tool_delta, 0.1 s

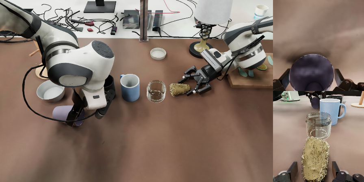R 207 665 586, -84 45 -29, -33 0 94, 71. L -249 642 421, -43 90 -4, -23 -15 -96, 87. Camera 676, -1 76 65, 100 1 0

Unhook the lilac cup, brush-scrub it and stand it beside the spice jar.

R500501500500500500459 L500499500500500500460
